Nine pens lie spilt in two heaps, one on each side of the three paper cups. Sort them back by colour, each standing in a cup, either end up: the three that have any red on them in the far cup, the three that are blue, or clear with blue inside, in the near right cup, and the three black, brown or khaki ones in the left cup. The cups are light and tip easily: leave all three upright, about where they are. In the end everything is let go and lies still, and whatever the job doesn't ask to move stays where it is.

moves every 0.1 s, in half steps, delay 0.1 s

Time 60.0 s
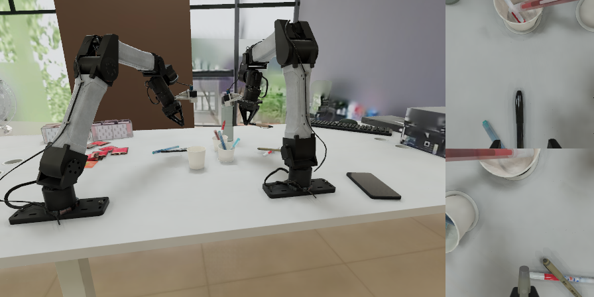C518 R522549488486599508554501584008 L458552495541590517515512402036

R441402462517508515494 L440524513483494528500
R445410461514508515494 L446522508485494527500
R447410460515508513494 L452520509487494522500
R449410459515510513494 L456520508489494521500
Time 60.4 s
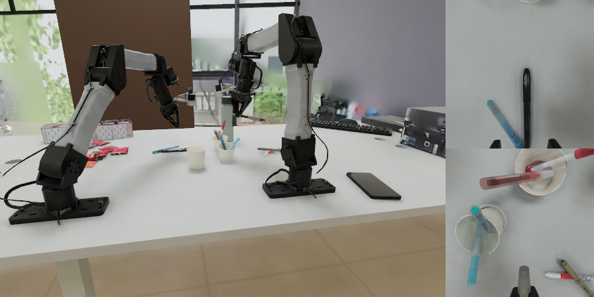C518 R514540482481598512555500584008 L453554497531594512516507402036

R464424469516510511494 L464516505491494517500
R465424471517510512494 L465514504492496513500
R471428475517510512494 L470512503494496512500
R475434481516508511494 L475508507497496510500
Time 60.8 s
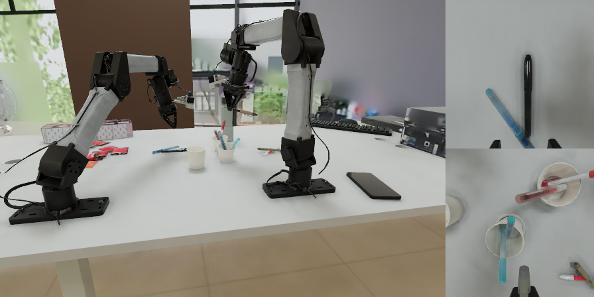C518 R506534476478596515556500583008 L450556497525596508516504401036

R477434483516508511494 L489514498495496506500
R482436486516508511494 L500520490491498504500
R486442488514508509494 L502522489491498504500
R490444490514506509494 L500520493492498503500
